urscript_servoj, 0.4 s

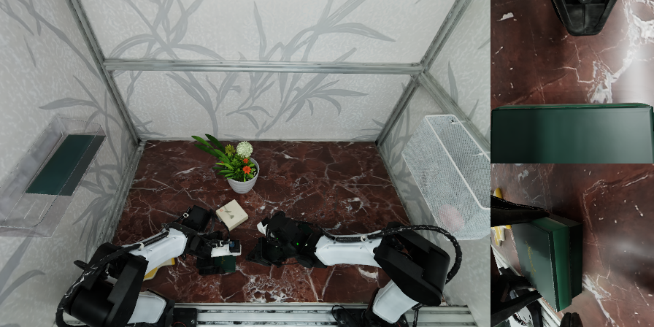R joints 54 96 40 11 -25 66, 173 52 56, 2 76 -65, -3 -65 -76, 0. L joints -22 79 30 -27 28 65, 182 141 26, 1 -53 -85, -100 2 -3, 84. Camera -114 75 885, 63 -1 -77, 0 -100 1
servoj([0.9362, 1.6791, 0.6953, 0.1897, -0.4397, 1.1593]) # right
rq_move(255) # right
servoj([-0.3803, 1.3818, 0.5275, -0.4637, 0.4960, 1.1393]) # left
rq_move(29) # left

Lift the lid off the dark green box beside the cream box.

servoj([0.9369, 1.6877, 0.6946, 0.1916, -0.4333, 1.1634]) # right
servoj([-0.3736, 1.3868, 0.5365, -0.5085, 0.5030, 1.1554]) # left
rq_move(34) # left
